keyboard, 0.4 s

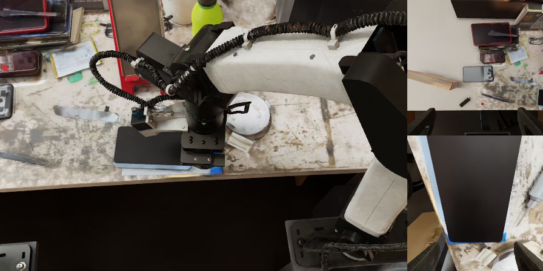R 2 662 289, 0 100 0, 5 0 100, 87. L -437 393 351, -4 89 46, 100 1 6, 94. Camera 702, 0 91 41, 100 0 0

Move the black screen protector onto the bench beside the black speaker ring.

R> d1 f1
